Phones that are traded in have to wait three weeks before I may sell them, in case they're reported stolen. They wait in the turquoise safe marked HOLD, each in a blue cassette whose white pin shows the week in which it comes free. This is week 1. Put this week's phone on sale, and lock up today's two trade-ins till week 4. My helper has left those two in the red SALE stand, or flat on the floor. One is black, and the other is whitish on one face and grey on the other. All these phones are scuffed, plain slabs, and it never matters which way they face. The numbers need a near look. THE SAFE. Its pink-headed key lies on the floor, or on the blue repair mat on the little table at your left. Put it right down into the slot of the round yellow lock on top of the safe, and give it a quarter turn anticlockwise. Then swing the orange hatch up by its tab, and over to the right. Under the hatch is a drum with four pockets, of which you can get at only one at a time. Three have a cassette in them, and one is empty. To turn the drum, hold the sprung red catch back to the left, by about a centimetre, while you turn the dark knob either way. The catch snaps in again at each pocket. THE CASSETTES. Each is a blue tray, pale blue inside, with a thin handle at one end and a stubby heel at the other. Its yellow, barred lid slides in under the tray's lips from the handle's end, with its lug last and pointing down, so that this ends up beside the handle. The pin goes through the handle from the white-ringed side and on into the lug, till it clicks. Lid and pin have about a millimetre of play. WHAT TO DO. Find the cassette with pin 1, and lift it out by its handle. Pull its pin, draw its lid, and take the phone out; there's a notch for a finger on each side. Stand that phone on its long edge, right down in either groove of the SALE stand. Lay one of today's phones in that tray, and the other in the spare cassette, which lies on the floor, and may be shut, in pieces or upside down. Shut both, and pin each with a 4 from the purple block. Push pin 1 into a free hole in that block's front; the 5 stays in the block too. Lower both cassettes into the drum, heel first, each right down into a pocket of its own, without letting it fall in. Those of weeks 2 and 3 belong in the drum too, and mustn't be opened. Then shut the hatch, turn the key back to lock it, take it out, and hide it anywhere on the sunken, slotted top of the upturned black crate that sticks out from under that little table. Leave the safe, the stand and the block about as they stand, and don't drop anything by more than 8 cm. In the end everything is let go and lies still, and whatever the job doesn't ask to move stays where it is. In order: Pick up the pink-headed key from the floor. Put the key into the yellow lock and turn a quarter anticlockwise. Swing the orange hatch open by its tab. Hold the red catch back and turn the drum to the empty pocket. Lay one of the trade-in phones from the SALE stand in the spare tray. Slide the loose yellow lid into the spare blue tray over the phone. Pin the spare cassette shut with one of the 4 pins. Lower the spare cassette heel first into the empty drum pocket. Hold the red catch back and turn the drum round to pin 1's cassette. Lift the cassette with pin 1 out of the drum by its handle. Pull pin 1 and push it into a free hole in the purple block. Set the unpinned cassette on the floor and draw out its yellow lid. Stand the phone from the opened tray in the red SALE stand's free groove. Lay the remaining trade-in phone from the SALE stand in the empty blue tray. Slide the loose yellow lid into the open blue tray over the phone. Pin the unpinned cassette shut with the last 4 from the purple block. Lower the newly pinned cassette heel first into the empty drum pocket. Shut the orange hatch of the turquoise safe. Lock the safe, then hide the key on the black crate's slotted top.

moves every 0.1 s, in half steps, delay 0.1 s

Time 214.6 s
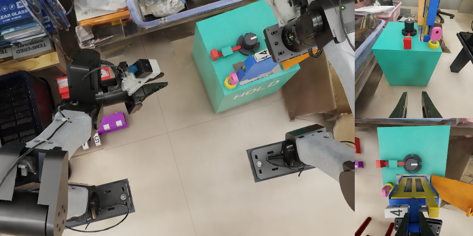C580 R550696320486598516593508535014 L494723311588537530534495406022

R500512500
R503512499
R506510502
R508512501
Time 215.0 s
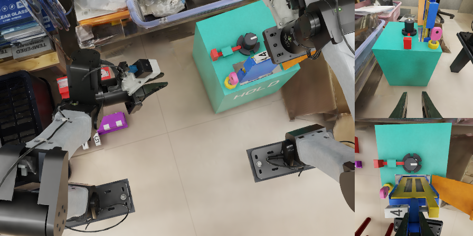C580 R550699320486598515593508535014 L494723311588537530534495406022

R510510502
R512510503
R511508505
R506510502501498498490
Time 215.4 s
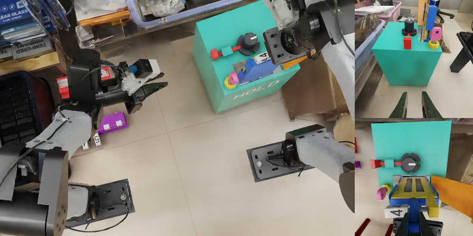C580 R551700320486598515594508534014 L494723311588537530534495406022

R500514500
R501510498
R499510497500500496490
R494510498502500494490
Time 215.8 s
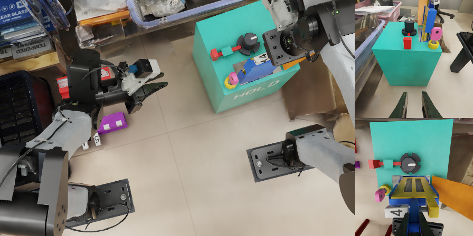C580 R551702320486598515593508535014 L494723311588537530534495406022

R494510498500500494490
R494510498500502494490
R493512497502502494490
R494512498
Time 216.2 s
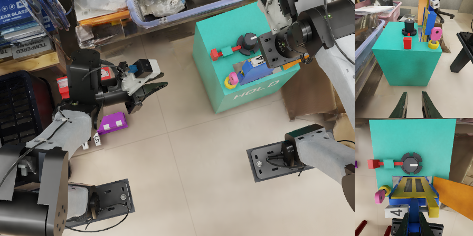C580 R549704320489598516593505536014 L494723311588537530534495406022

R499506497
hold
hold
hold
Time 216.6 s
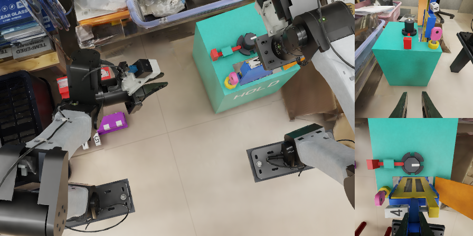C580 R549705319490598516594504535014 L494723311588537530534495406022

R498512499502500496490
R495522496
R494532493500500494490
R494536493
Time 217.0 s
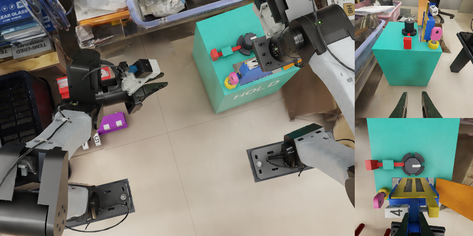C580 R548707319491598517593502536014 L494723311588537530534495406022

R497540497
R501542498
R502544496
R502544496
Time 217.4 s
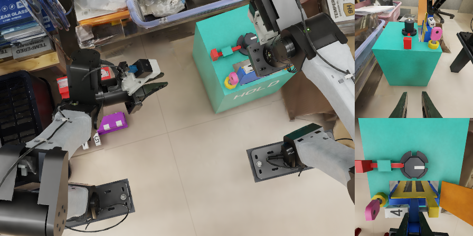C580 R547714319493598518594501535014 L494723311588537530534495406022

R502544496
R502546496
R502548496
R502548496
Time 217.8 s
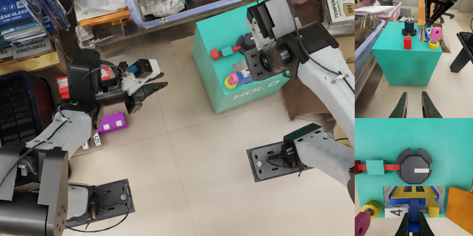C580 R547722319492598518594501535014 L494723311588537530534495406022

R503548497
R501546498
R501534498
R501528498
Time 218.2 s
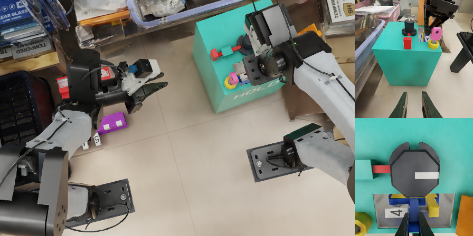C580 R547729318492598519594501535014 L494723311588537530534495406022

R500526500
R500528500
R500520500
R500518500
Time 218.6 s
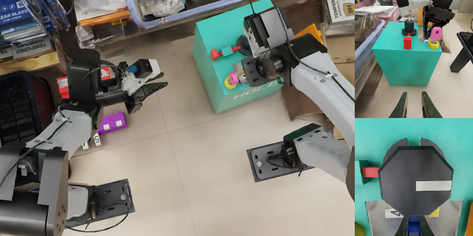C580 R547732319492598519594501535014 L494723311588537530534495406022

R500520500
R500524500
R499524502
R500518500
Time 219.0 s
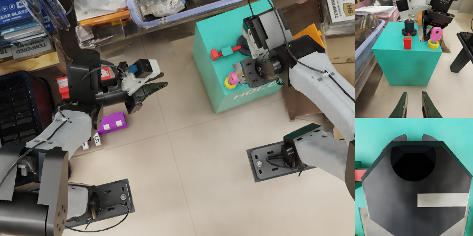C580 R547735319492598519594501535014 L494723311588537530534495406022

R500512500
R500508500
R500506500
R500506500
R500506500
R500506500
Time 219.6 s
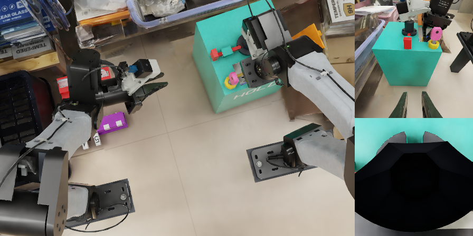C580 R547736319493598518594501535014 L494723311588537530534495406022

R500506500
R500504500
hold
hold
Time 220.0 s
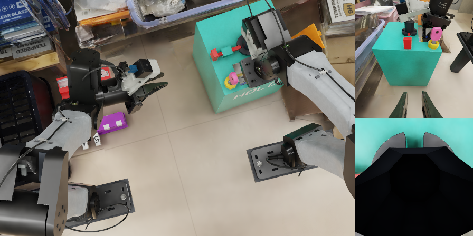C580 R547736319493598518594501535014 L494723311588537530534495406022

hold
R501504498499498497517
R501504498499498497517
R503502499499498497514
R503502497
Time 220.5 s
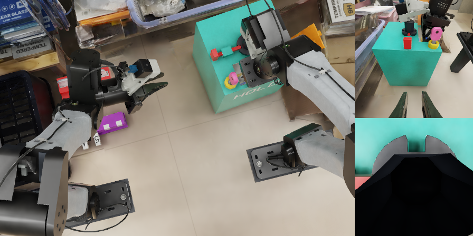C580 R547736319493598519594500535029 L494723311588537530534495406022

R503502497
R503502497
R503502497
R503502497
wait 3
R501496498 L526498515503500497510
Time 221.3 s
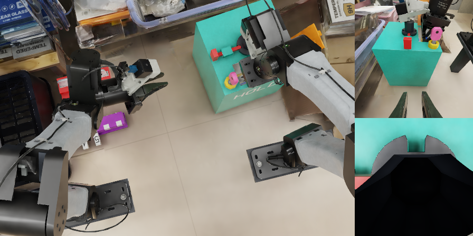C580 R547736319493598519593500536030 L494723311588537530534495406022

R501490498 L552494531505502493510
R500484500 L572500536501500492505
R500486500 L551506523493498495500
R498478504 L549508523492496494510
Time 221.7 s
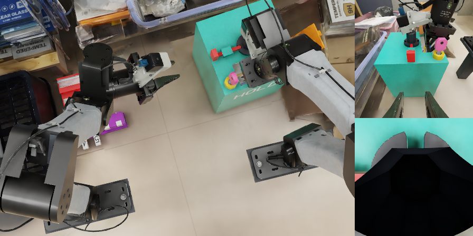C580 R547736319494598517593500536030 L502721316590531531532501405031

R498470504 L558504533496496494510
R496466505 L568504535498498495505
R494444508505500504500 L566512530495498496500
R494420510507500505500 L565518527494496498500
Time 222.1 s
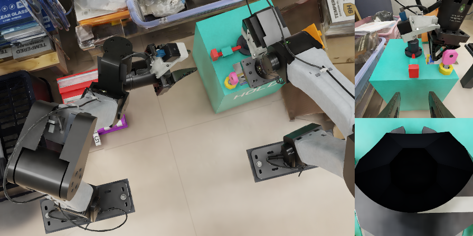C580 R548734318496599514593499535030 L512721322591527531532501405041

R489408517510504506500 L542518518494496500500
R485406526514508508500 L520514508495496502500
R482424532510522508500 L506506502
R482442534506536507500 L506504500
